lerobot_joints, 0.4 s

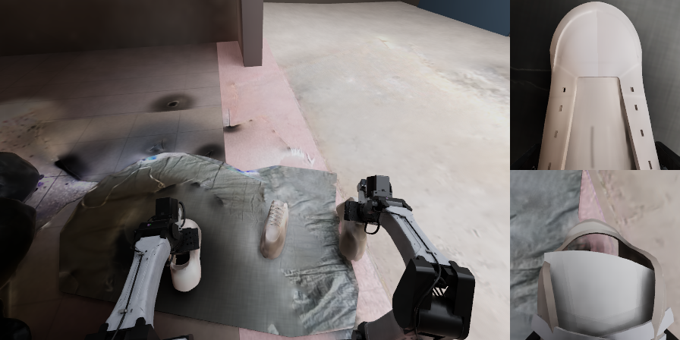R joints -12 92 71 -40 0 1, 388 -336 144, 47 -10 -88, -23 -97 -1, 70. L joints 6 78 64 -56 -2 -3, 298 288 146, 33 7 -94, 17 -99 -1, 85. Camera -48 53 856, 69 -3 -72, -4 -100 0
{"right_j1.pos": -12.5, "right_j2.pos": 92.3, "right_j3.pos": 71.0, "right_j4.pos": -40.3, "right_j5.pos": -0.3, "right_j6.pos": 0.7, "right_grip.pos": 74, "left_j1.pos": 6.3, "left_j2.pos": 78.2, "left_j3.pos": 64.0, "left_j4.pos": -56.4, "left_j5.pos": -1.8, "left_j6.pos": -3.3, "left_grip.pos": 89}

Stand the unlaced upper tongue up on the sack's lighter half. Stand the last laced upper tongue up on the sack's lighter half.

{"right_j1.pos": 5.7, "right_j2.pos": 92.4, "right_j3.pos": 73.0, "right_j4.pos": -41.5, "right_j5.pos": 12.0, "right_j6.pos": 20.1, "right_grip.pos": 70, "left_j1.pos": -11.3, "left_j2.pos": 93.2, "left_j3.pos": 80.1, "left_j4.pos": -55.5, "left_j5.pos": -0.2, "left_j6.pos": -1.4, "left_grip.pos": 85}
